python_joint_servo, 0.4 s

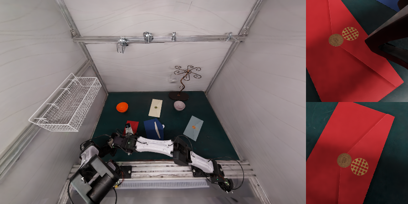R joints 78 143 129 -55 36 57, 214 220 81, 63 16 -76, 24 -97 0, 60. L joints 51 66 21 -50 53 90, 174 303 55, 57 -55 -61, -64 -76 9, 0. Camera -55 59 801, 64 -1 -77, -2 -100 0
right.servo_j([1.359, 2.498, 2.260, -0.968, 0.621, 1.003])
right.gripper.move(0.060)
left.servo_j([0.883, 1.146, 0.361, -0.868, 0.922, 1.574])
left.gripper.move(0.000)

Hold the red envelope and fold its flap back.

right.servo_j([1.370, 2.606, 2.425, -1.073, 0.653, 1.032])
left.servo_j([0.945, 1.142, 0.406, -0.876, 1.031, 1.627])
